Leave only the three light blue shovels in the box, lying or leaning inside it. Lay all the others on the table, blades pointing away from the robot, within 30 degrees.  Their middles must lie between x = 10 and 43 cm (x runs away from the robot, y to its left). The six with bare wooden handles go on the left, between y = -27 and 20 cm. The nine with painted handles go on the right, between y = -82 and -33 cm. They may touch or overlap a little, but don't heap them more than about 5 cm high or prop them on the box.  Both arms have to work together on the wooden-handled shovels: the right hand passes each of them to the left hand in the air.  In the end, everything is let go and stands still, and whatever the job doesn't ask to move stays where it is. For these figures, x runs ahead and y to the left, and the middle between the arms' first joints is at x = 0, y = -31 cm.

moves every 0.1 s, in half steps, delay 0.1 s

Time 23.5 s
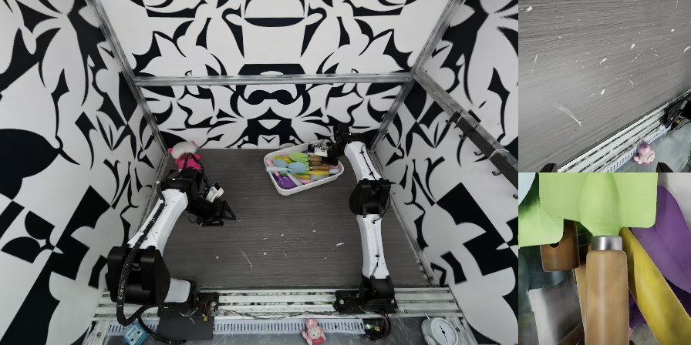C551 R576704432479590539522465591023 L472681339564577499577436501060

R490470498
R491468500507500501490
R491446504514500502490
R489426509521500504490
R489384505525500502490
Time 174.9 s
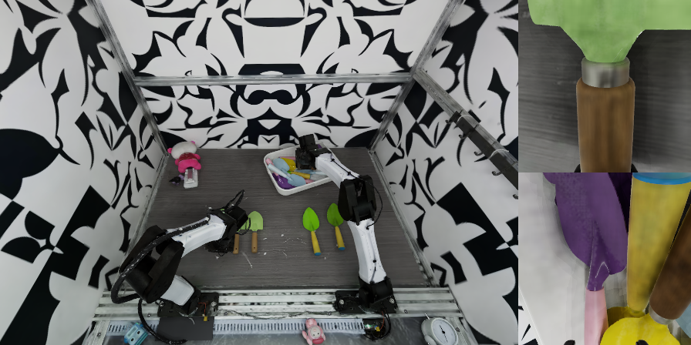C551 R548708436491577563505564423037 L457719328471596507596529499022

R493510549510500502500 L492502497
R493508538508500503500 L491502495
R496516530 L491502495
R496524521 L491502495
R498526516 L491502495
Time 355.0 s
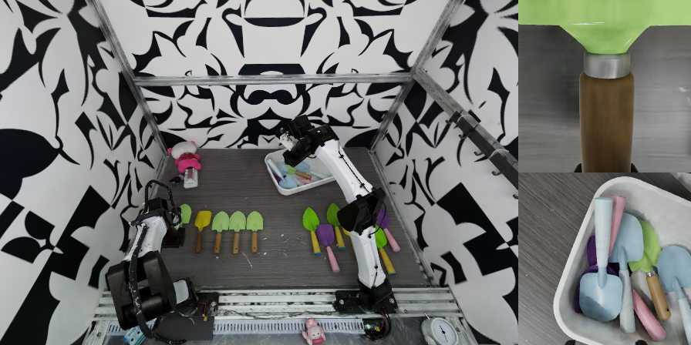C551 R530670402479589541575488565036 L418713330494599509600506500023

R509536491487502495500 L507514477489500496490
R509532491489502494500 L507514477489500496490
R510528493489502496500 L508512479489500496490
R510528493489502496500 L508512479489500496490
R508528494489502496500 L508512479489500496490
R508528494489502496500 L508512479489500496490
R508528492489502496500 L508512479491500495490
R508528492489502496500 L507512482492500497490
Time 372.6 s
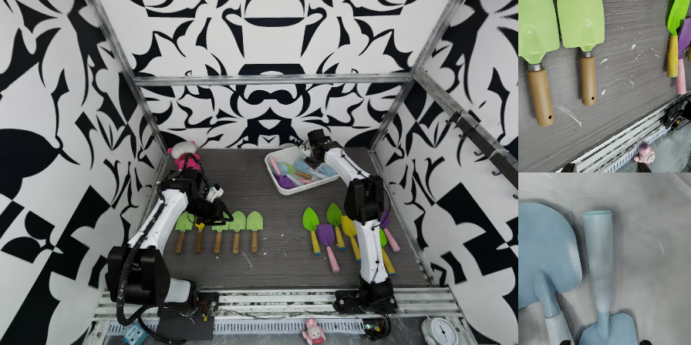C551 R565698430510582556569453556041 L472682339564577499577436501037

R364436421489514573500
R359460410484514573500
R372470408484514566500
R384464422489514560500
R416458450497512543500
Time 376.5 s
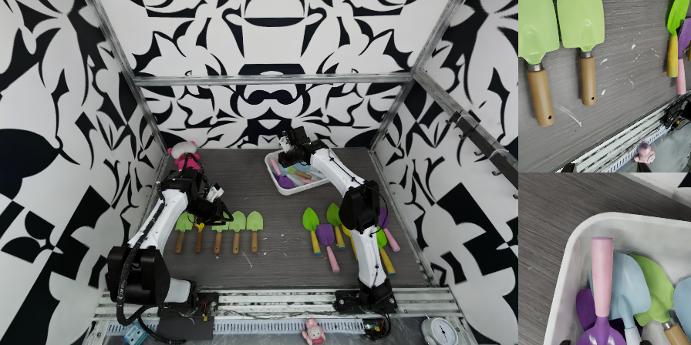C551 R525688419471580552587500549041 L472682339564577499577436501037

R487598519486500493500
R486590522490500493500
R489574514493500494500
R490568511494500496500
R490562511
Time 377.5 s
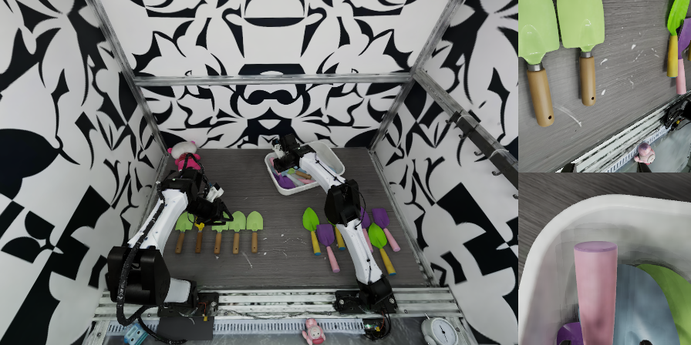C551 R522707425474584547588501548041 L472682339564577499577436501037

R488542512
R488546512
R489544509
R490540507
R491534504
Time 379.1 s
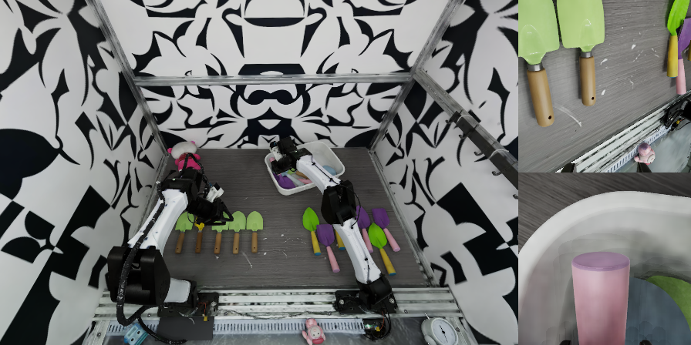C551 R520712427473584547587501549041 L472682339564577499577436501037

R502512499
R502510499
R502512499
R502512499
R502512499
R502512499
R502512499
R502512499
R502512499
R502512499
R502512499
R502512499
R502510499
R501508497
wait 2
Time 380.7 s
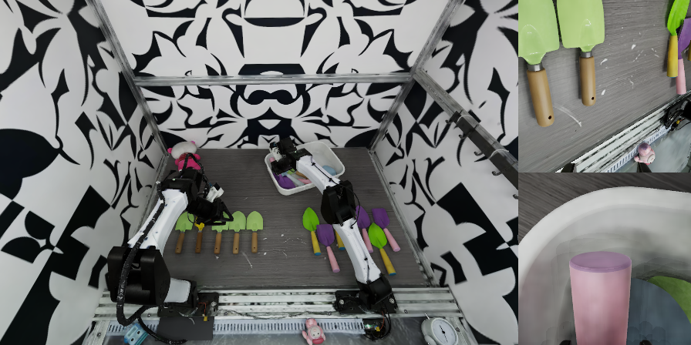C551 R520713427473584547587501549041 L472682339564577499577436501037

hold
R501500497499500498460
R501502497499500498460
R501502497499500498479
R501502497500500500479
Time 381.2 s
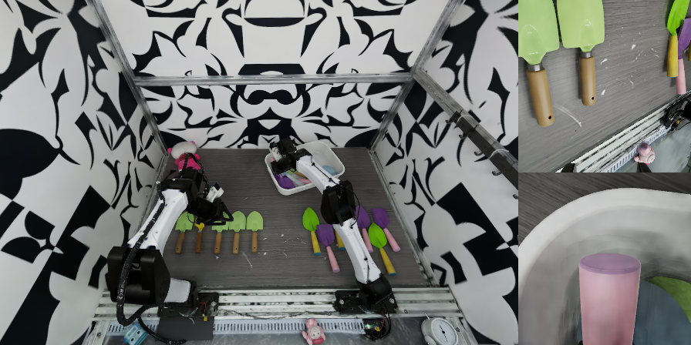C551 R520713427473584547587500549022 L472682339564577499577436501037

R501502497500500500479
hold
hold
R501478502503500501490
R499454507506500504490
R496408515517500508490
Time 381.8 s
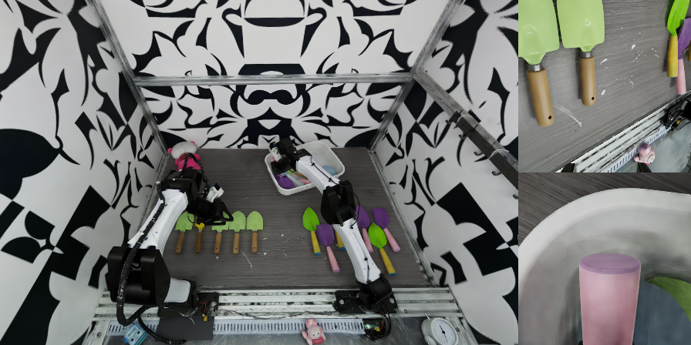C551 R520713427474584547587500549022 L472682339564577499577436501037

R491362524525500513490
R496322511527500512490
R497330508525500513490
R500356500519500509490
R505346487517500508490
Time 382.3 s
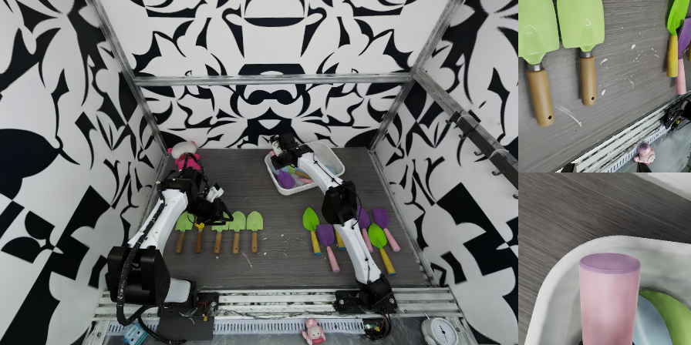C551 R519700429471579554587499548022 L472682339564577499577436501037

R505378487511500506490
R506398484509500505490
R503412488509500505490
R504422489509500505490
R503424492511500504490
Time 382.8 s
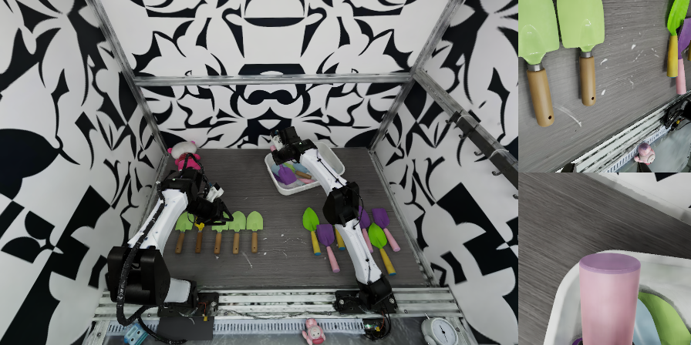C551 R520694428471579554587500548022 L472682339564577499577436501037

R502422495511500506490
R502422495511500506490
R502424495511500506490
R502424495511500506490
R502426495511500504490
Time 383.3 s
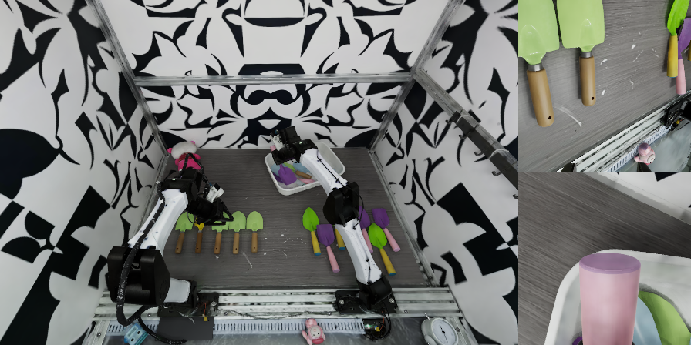C551 R519694428470579554587500548022 L472682339564577499577436501037

R503428497511500504490
R500428496511500506490
R501428497511500506490
R501428497511500506490
R501428497511500506490
R501428497511500506490
R501428497511500506490
R501432497511500504490
R501448497508500503490
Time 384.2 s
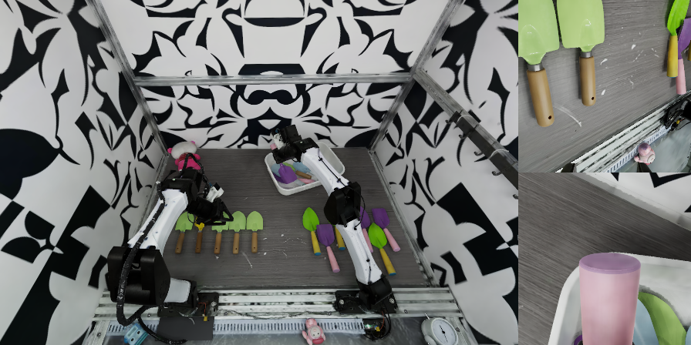C551 R520689428469577556588499548022 L472682339564577499577436501037

R499476498
hold
hold
hold
hold
hold
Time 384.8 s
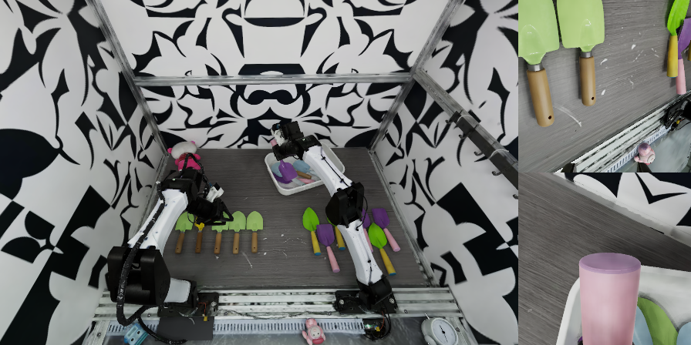C551 R519684428468575558587499548022 L472682339564577499577436501037

hold
hold
R501504502
R501508502
R501508502
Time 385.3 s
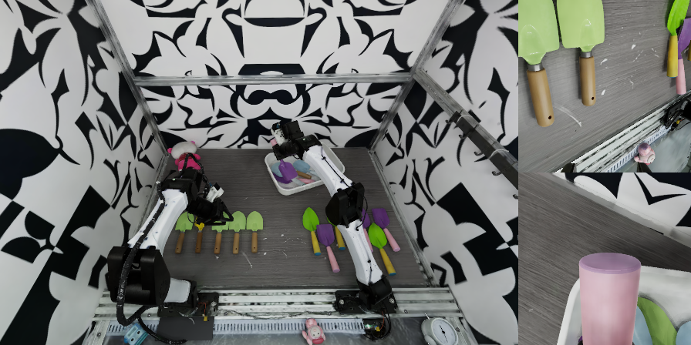C551 R519683428468575558587499549022 L472682339564577499577436501037

R501508502
R501508502
R501514502
R501516502
R501516502
R502516490497496497490
R503516481497494493490
R505516443496480480490
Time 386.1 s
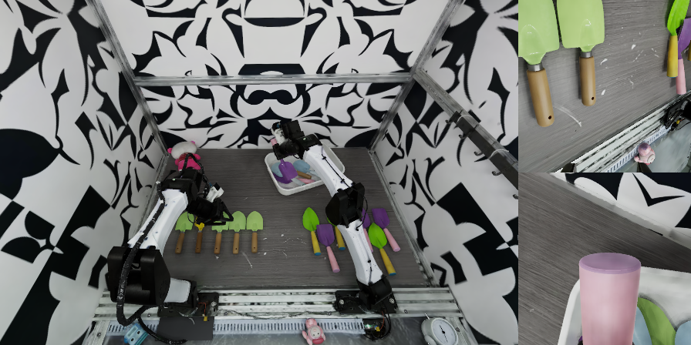C551 R520684427469575558587499549022 L472682339564577499577436501037

R504502411500466470490
R504484386503450462490
R501470385506438460490
R505478393505432458490
R513502391499430454490
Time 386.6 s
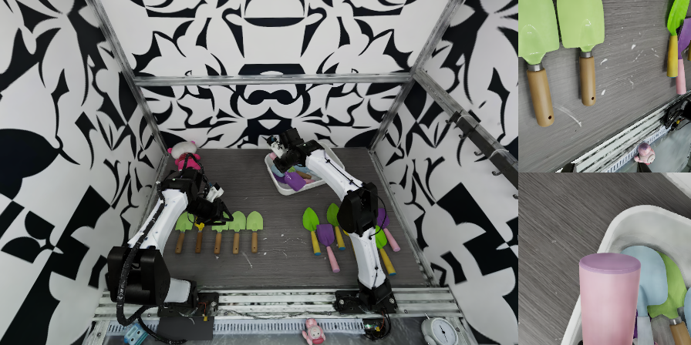C551 R520684408471583548572486568022 L472682339564577499577436501037

R519524386491428451490
R520534384486424449490
R520532384485422452490
R522528383484420455490
R523528380483420457490
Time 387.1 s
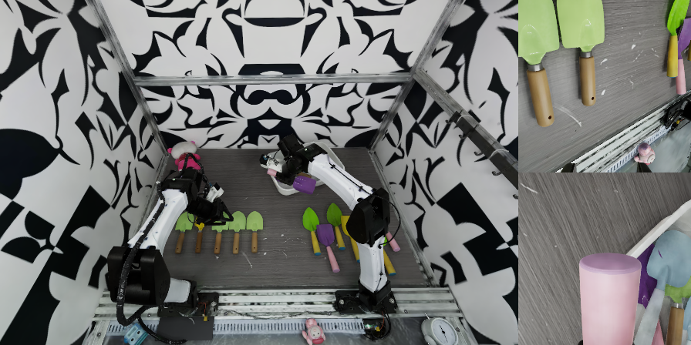C551 R521683389476591535531473591022 L472682339564577499577436501037

R525526379480418461490
R525528379479416463490
R524528378476416467490
R525530375474414470490
R524530373473414473490
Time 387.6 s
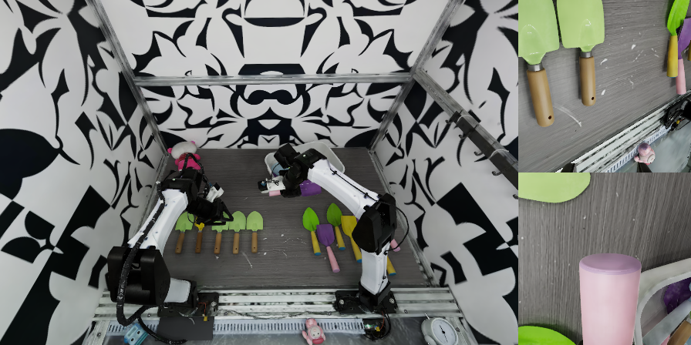C551 R522684370483597519480477595022 L472682339564577499577436501037

R525530370470414476490
R526530368469414479490
R528532362468414482490
R529534360467414484490
R532540355464414488490
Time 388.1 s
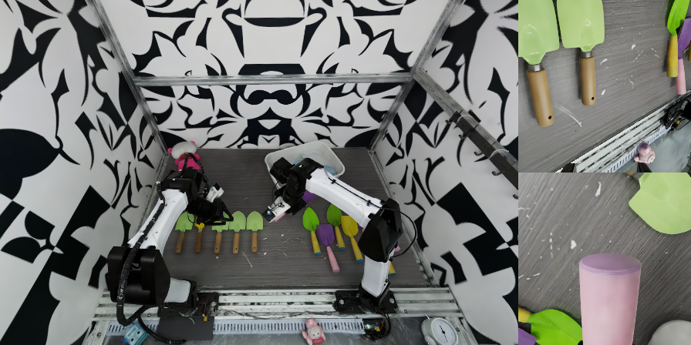C551 R523687349489599502434491574022 L472682339564577499577436501037

R531544353463414490490
R530568355462416493490
R529588360461420496490
R526604392468444497490
R517608425478466499490
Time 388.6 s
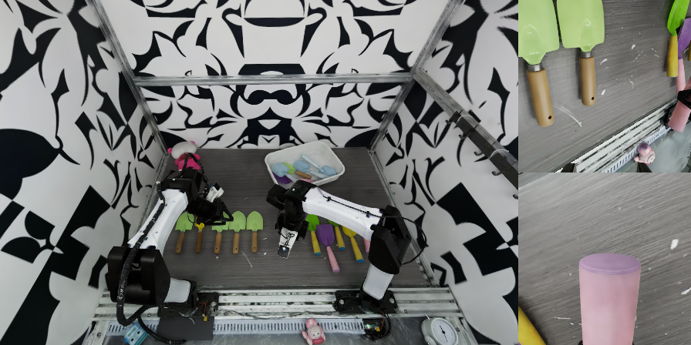C551 R526698324498598482406504533022 L472682339564577499577436501037

R509594457487484501490
R506584469492492501490
R506572475491496500490
R511566475489496496490
R514560476487498495490
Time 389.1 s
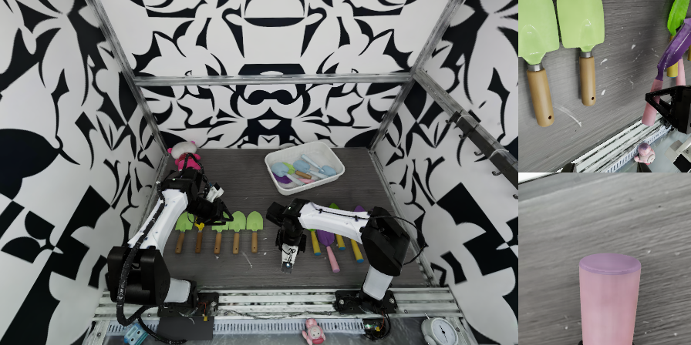C551 R525713319496598481403501523022 L472682339564577499577436501037

R519558474485498491490
R525548472484498489490
R526536471484498489490
R528530470484498488490
R530528469484498488490
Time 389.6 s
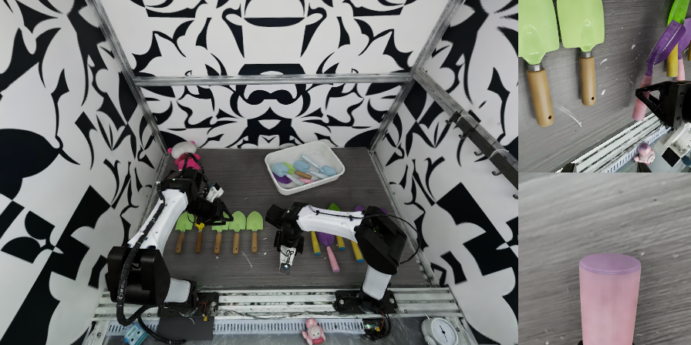C551 R524717320494598482403499523022 L472682339564577499577436501037

R531528466483498486490
R531528466483498486490
R533528466483498486490
R533528466483498486490
R533528466483498486490
R533528466483498486490
R533528466483498486490
R528524470484498488490
R521512478487498490490
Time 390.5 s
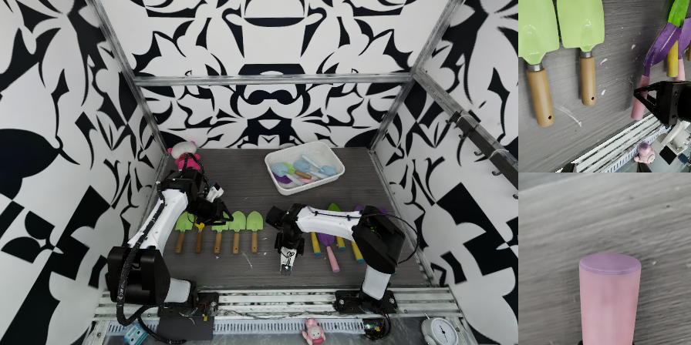C551 R525719318497598479403502523022 L472682339564577499577436501037

R514502487493498494490
R511498491494498496490
R509498491496498495490
R509498491496500495490
R510498493
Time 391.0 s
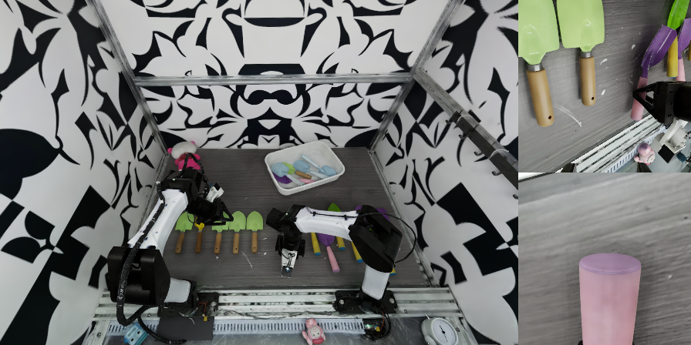C551 R526720317499597476403504522022 L472682339564577499577436501037

R510498493
R510498493
R510500493
R510498493
R508500494
R508500494
R506500495
R506500495
R506496495497500497517
R506494495497500497517
R507476501497500497515
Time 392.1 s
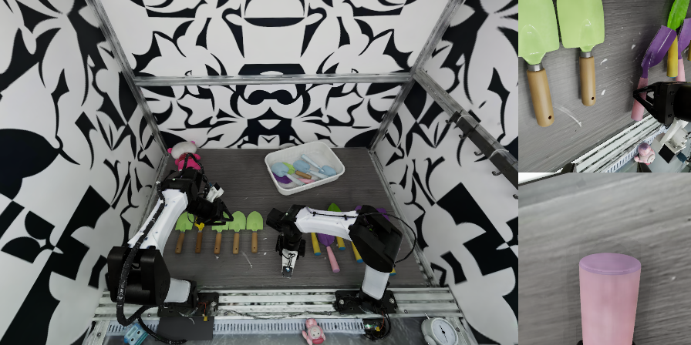C551 R527720316499597476403505522030 L472682339564577499577436501037

R505458506
R502412530504512498500
R502376549511526495500
R509362568519548494500
R518364575524564489500
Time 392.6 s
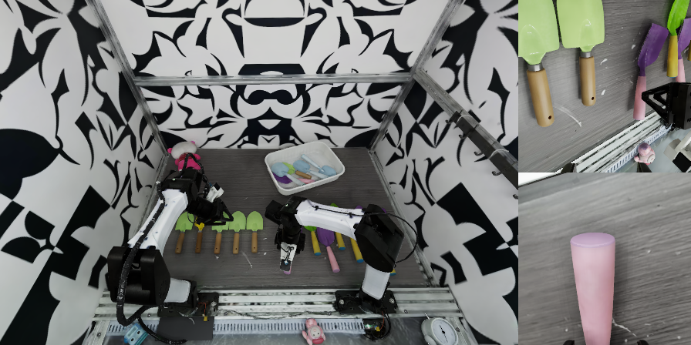C551 R525710321498597477404505528038 L472682339564577499577436501037

R529388575524574485500
R531406578524578485500
R529424585525582487500
R525434592526584490500
R523448595526584495500
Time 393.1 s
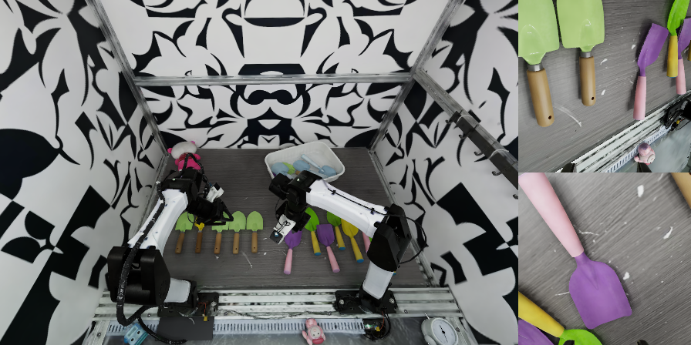C551 R526688339494600496428498569038 L472682339564577499577436501037

R520462598525584498500
R517472602527584501500
R513474608528584505500
R509474614529584511500
R504472621533584516500
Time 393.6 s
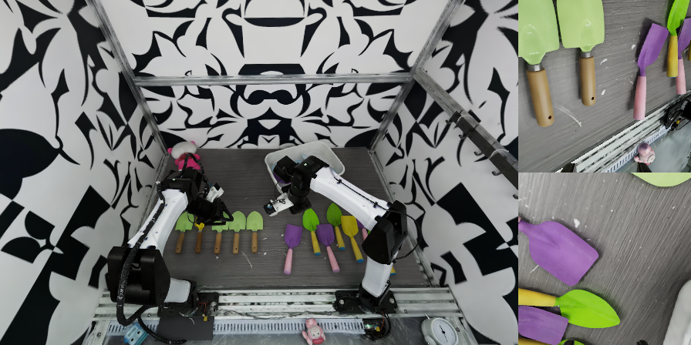C551 R529683354496599510464489593038 L472682339564577499577436501037

R502474626534584522500
R501474629535584524500
R499474636536582528500
R498474643538582531500
R500474653538580536500
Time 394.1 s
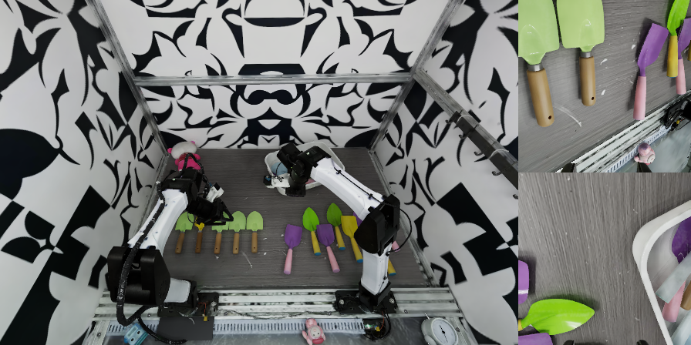C551 R530681373495597525513475596038 L472682339564577499577436501037

R500474662539580538500
R501472659536570537500
R500474651532560532500
R499474615526540524500
R499474581520526515500
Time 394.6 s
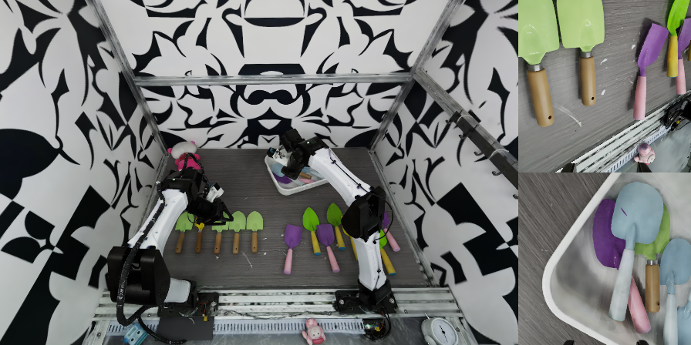C551 R531681401493590542556469577038 L472682339564577499577436501037

R503478547515516509500
R504476533513510505500
R505482526512508503500
R505482526512508503500
R505482526512508503500
R503482527512508503500
R503482527512508503500
R505482526512508503500
R505482526512508503500
R503482527512508503500
R503482527512506503500
R505482526512506503500
R505480526512506503500
R503482527512506503500
R503482527512506503500
R503480527512506503500
R505482526512506503500
R505482526512506503500
R503482527512506503500
R503482527512506503500
R505482526512506503500
R505480526512506503500
R505482526512506503500
R503482527512506503500
R503482527512506503500
R503482527512506503500
R503480527512506503500
R505482526512506503500
R502482525512506503500
R502482525512506503500
R504482524510506502500
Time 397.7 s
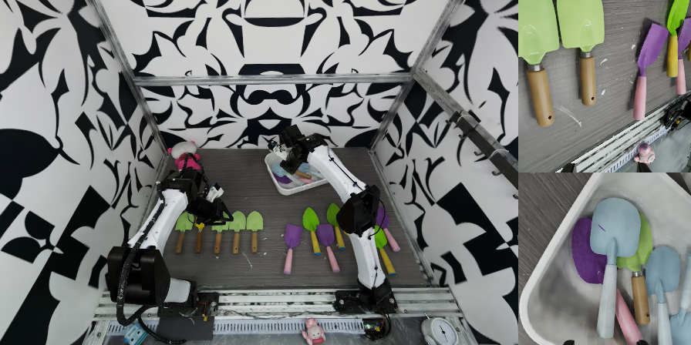C551 R531680403492589544559469574038 L472682339564577499577436501037

R503482523510506502500
R503484523510506502500
R504490518508506503500
R506490517507506501500
R506490517507506501500
R506490517507506501500
R512508523503508503500
R520526526498510505500
R528554529488514508500
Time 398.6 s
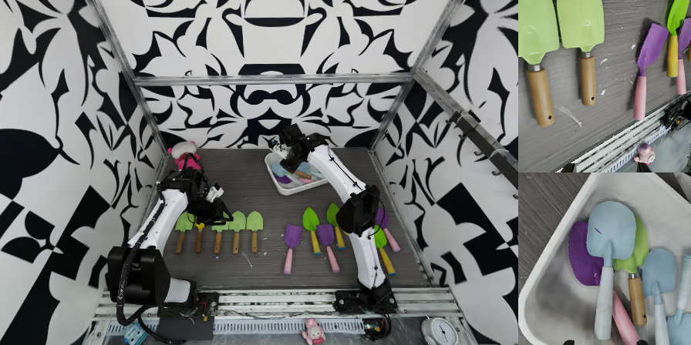C551 R531680405492589545561468573038 L472682339564577499577436501037

R531576530481516511500
R521572523481514511500
R516570521479512512500
R513562518481512511500
R510552517483512512500
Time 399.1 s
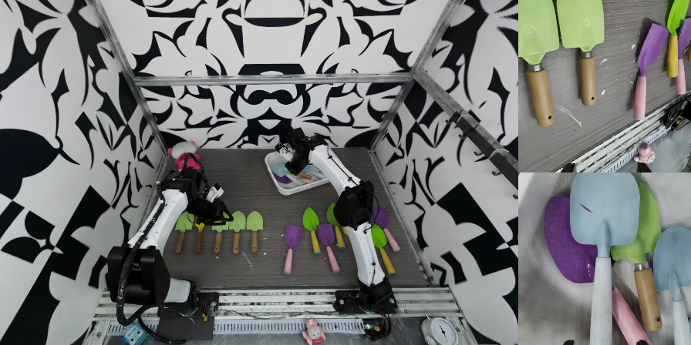C551 R538694409494594534568479570038 L472682339564577499577436501037

R508566514486508508500
R506572513492506506500
R498570516496502506500
R494554516
R492544521504500505500
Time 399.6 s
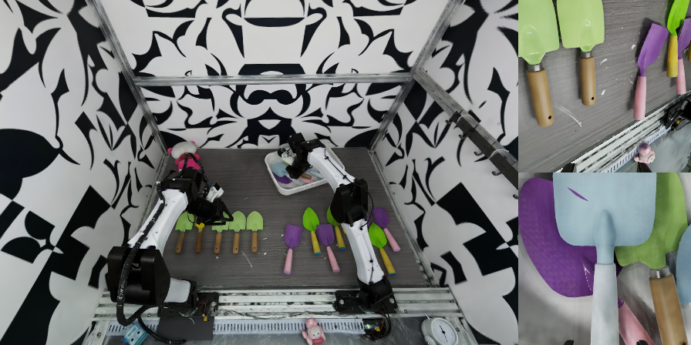C551 R540707411493596526571486569038 L472682339564577499577436501037

R495540522504500505500
R496542519
R497540519
R498540516
R499534513
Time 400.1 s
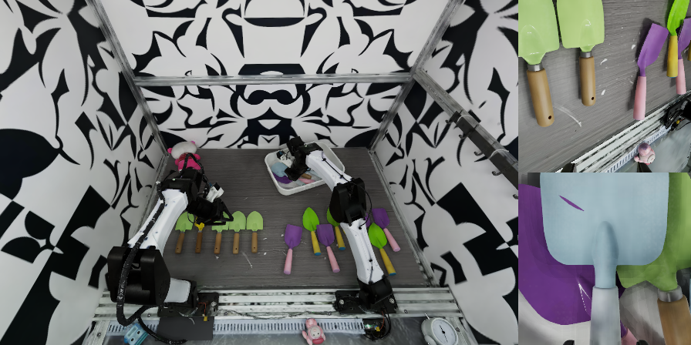C551 R539713413492596528572486568038 L472682339564577499577436501037

R499532512
R498532510
R498532510
R500530509
R501526506
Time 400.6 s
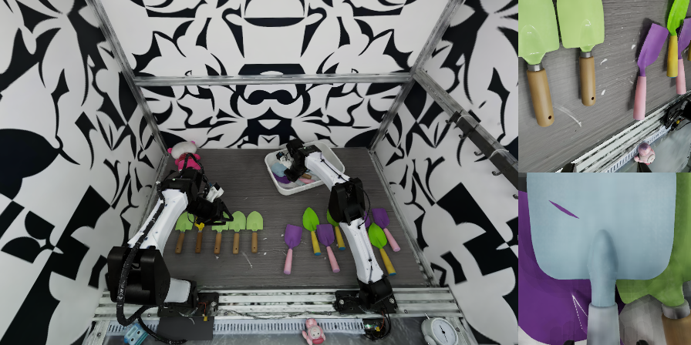C551 R539716415492596528572486568038 L472682339564577499577436501037

R500520504
R502518504
R502516504
R502516504
R502514504
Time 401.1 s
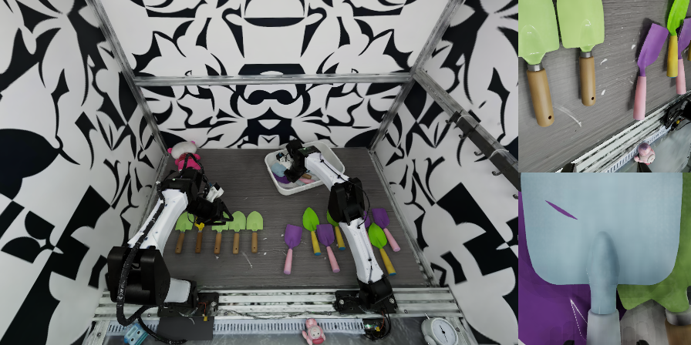C551 R539717415492596528572486568038 L472682339564577499577436501037

R502514504
R500514504
R500514504
R500514504
R500514504
R500514504
R501512502
R501510502
R501510502
R501508502
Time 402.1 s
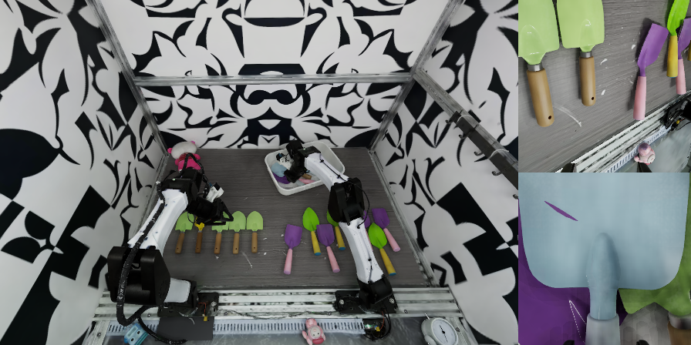C551 R539718415492596528572487568038 L472682339564577499577436501037

R501508502
R501508502
R501508502
R501508502
R501506502
R501506502
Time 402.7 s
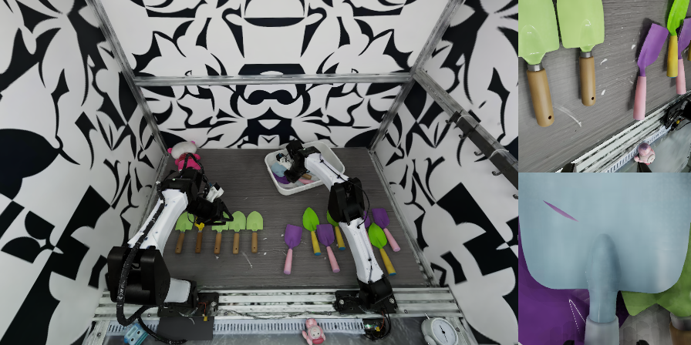C551 R539718415491596528572487568038 L472682339564577499577436501037

R501506502
R501506502
R501502502502500499462
R501496502502500499462
R503496503502500499481
R503496503501500497481
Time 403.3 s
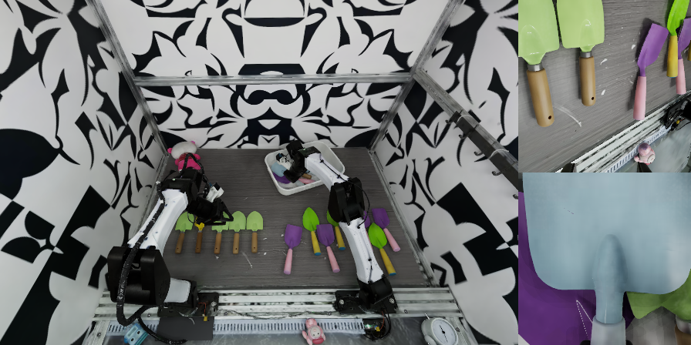C551 R538718415490596527572488568020 L472682339564577499577436501037

R502480505501502497481
R501462508
R497424519512502501490
R495386524519500504490
R499360512522500505490
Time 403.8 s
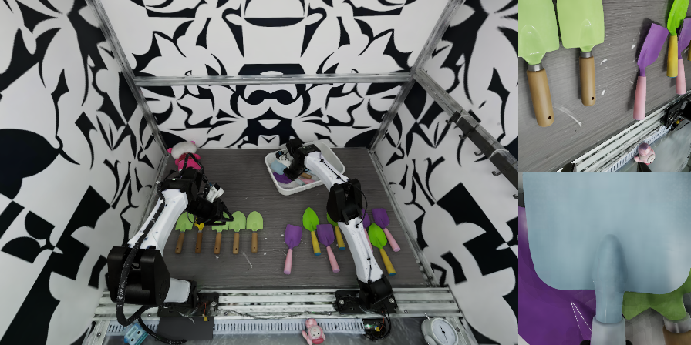C551 R538715417490595529572487568020 L472682339564577499577436501037

R501336502523500507490
R504362494518502505490
R505384496517502503490
R502408499515500504490
R502426499512500503490
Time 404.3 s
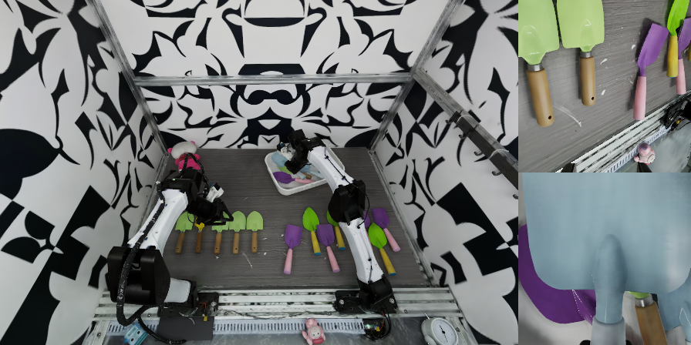C551 R538703417488593534572485567020 L472682339564577499577436501037

R502430499512500503490
R500430500512500503490
R501430502512500503490
R501430502512500503490
R501430502512502503490
R500430504514502502490
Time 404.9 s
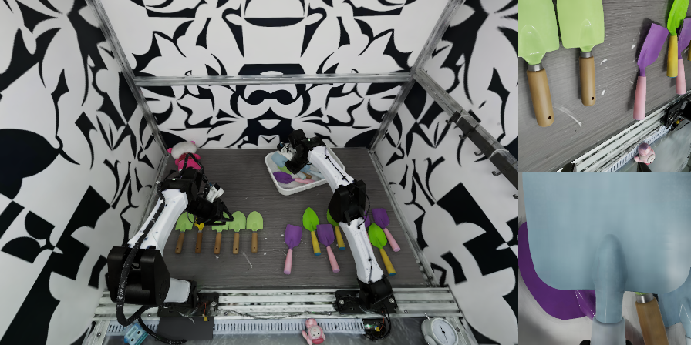C551 R538703417488594532572486568020 L472682339564577499577436501037

R500428504515500504490
R498428505515500504490
R498428505515500504490
R498428505515500504490
R498428505515500504490
R498428505515500504490
R498434505514500502490
R500448504512500501490
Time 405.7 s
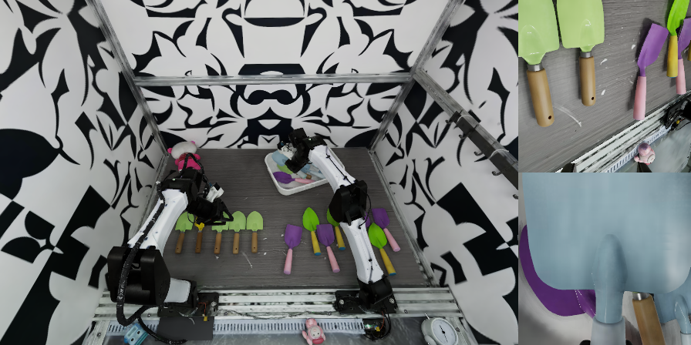C551 R538699417487593535573485567020 L472682339564577499577436501037

R500470504507502501490
R501494502
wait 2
R516496506501504502490
R532488512502508504490
R568476524505518506490
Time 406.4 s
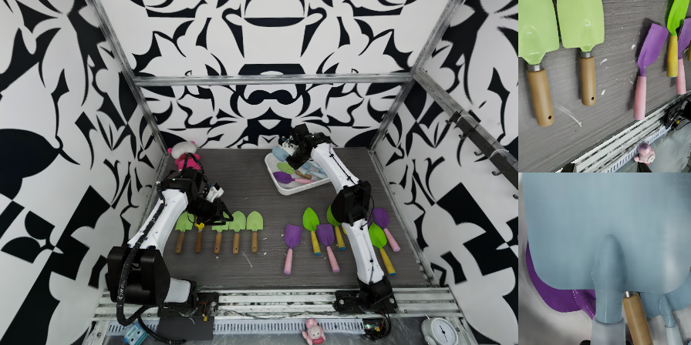C551 R538694417486591539573483566020 L472682339564577499577436501037

R604466537507530510490
R632466546507542516490
R639472552509548520490
R635494552507548521490
R625514549503544521490
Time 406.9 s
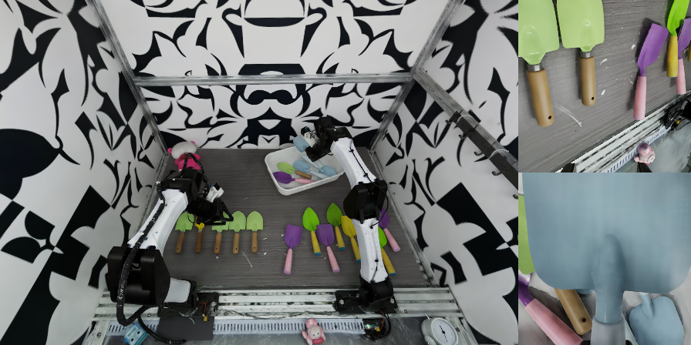C551 R566687426492588546589485544020 L472682339564577499577436501037

R590558541499532518490
R561600534495522513490
R523638523489512509490
R496642515488504508490
R484620518494500507490
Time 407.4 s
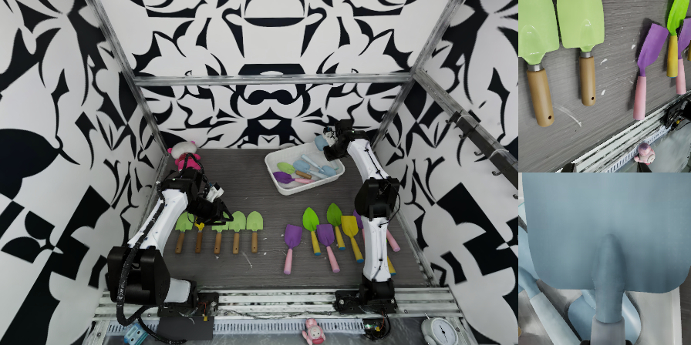C551 R582696429495589545595491529020 L472682339564577499577436501037

R485610520498500505490
R485604515
R488598512
R487590510
R486584508
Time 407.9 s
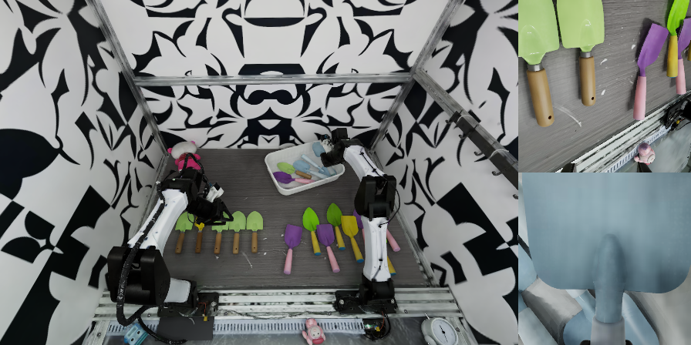C551 R582708431495589546596491528020 L472682339564577499577436501037

R487576506495500504490
R488568503493500503490
R487564501493500503490
R488562499491500504490
R488560499493500503490
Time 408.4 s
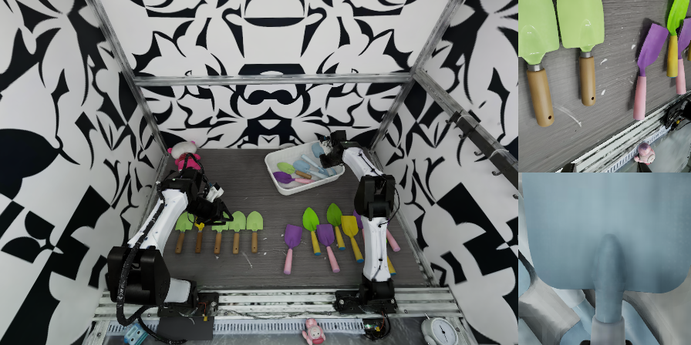C551 R582710432495588547596491528020 L472682339564577499577436501037

R488560499493498503490
R488560499491498504490
R488560497491498504490
R488560497491500504490
R489560496490500502490
